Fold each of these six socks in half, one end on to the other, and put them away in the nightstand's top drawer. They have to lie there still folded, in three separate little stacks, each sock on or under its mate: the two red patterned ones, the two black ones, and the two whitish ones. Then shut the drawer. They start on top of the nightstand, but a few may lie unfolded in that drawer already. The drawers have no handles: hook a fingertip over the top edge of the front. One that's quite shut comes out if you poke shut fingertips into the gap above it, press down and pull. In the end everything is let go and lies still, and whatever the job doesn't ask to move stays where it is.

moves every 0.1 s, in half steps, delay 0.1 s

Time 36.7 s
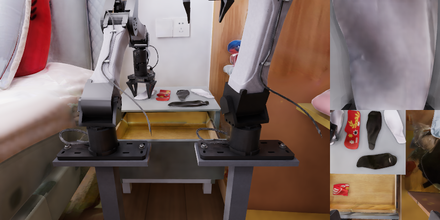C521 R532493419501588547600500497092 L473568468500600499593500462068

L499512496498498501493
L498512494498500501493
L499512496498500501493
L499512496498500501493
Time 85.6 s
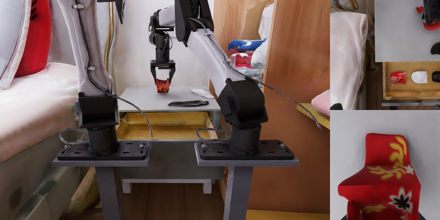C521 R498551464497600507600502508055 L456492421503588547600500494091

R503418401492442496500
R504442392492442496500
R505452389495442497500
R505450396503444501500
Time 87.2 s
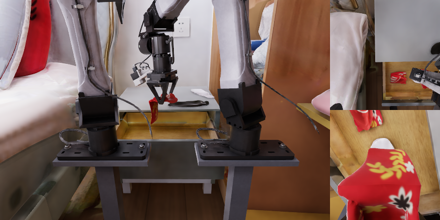C521 R500556409503600494536505593055 L456492421503588547600500494091

R487522506512462511500
R486522509512464511500
R494532500508466506500
R495520497506474505500
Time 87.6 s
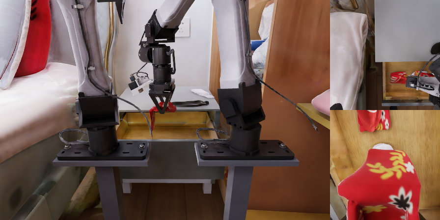C521 R499563409501600497518503598055 L456492421503588547600500494091

R494518502504482505500
R496518501503488503500
R499520496503490501500
R500518494501492502500
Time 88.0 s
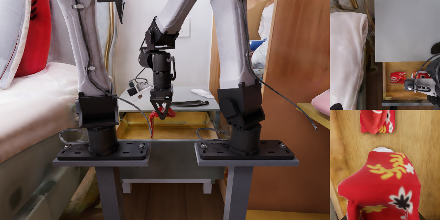C521 R499567409500600499509501600055 L456492421503588547600500494091

R499512496501494502500
R499510496503494501500
R499512496
R500512494500494500500
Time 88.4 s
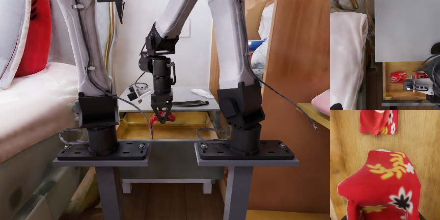C521 R498571408500600499505501600055 L456492421503588547600500494091

R501506496
hold
R501494496
R503494495
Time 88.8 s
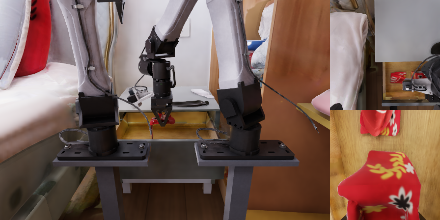C521 R498573408500600499504501600055 L456492421503588547600500494091

R505494494
R505494494
R503494495
R501492497
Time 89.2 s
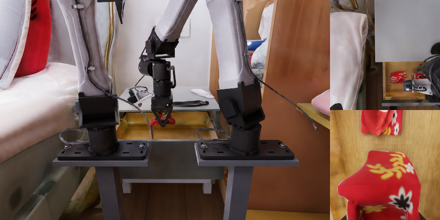C521 R498573408500600498503502600055 L456492421503588547600500494091

R500492500
R500492500
R500492500
R500492500
R500492500
R501496497
hold
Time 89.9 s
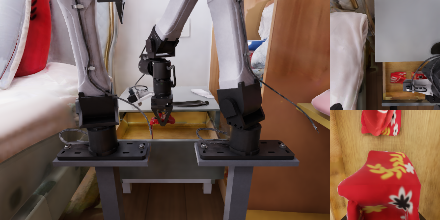C521 R498572408499600499503501600055 L456492421503588547600500494091

hold
hold
hold
hold
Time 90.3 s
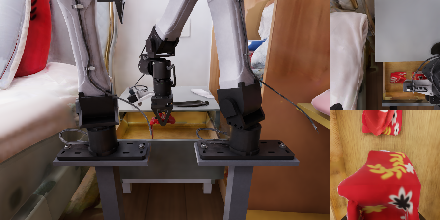C521 R498572408500600499503501600055 L456492421503588547600500494091

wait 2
R475516495
R450530488502502499500
R451532490
R439544504502508499500
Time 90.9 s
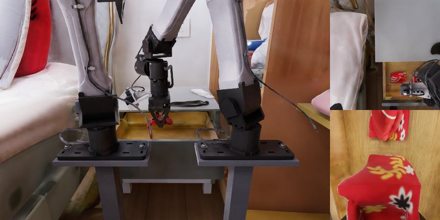C521 R495573405500600498500502600055 L456492421503588547600500494091

R429548522504512501500
R428542531505512503500
R425546528508510504500
R434548525505510503500
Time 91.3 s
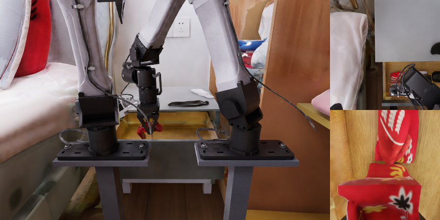C521 R487578404502600497500503600055 L456492421503588547600500494091

R438546523505510503500
R444544524506508505500
R451540524506508505500
R457538522506508505500
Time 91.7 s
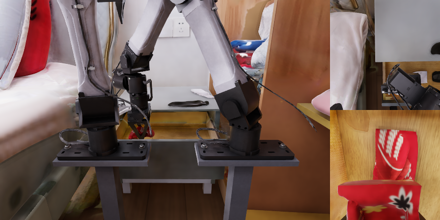C521 R480583404502600497500503600055 L456492421503588547600500494091

R460536521505508503500
R469530520505508503500
R472530519505506503500
R477532520505506503500
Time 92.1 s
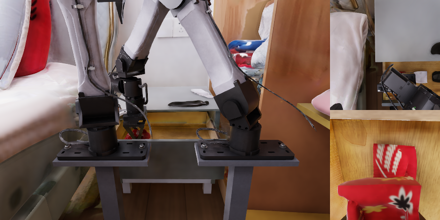C521 R476585404502600497501503600055 L456492421503588547600500494091

R479536519505506503500
R478540517505506503500
R478536517505506503500
R481530519505506503500
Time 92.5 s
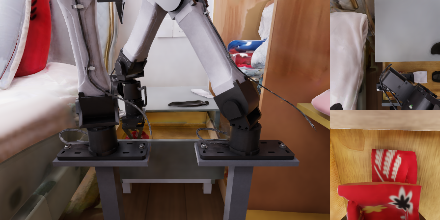C521 R475588404501600498501502600055 L456492421503588547600500494091

R483526518505506503500
R483522520505506503500
R483522520505506503500
R485522519505506503500
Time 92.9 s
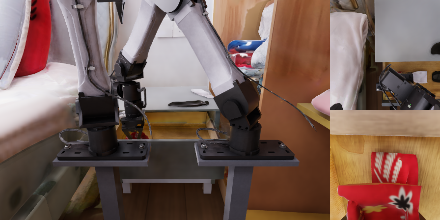C521 R475589405501600498501502600055 L456492421503588547600500494091

R488518516503504501500
R493510511
R496504508
R499502504
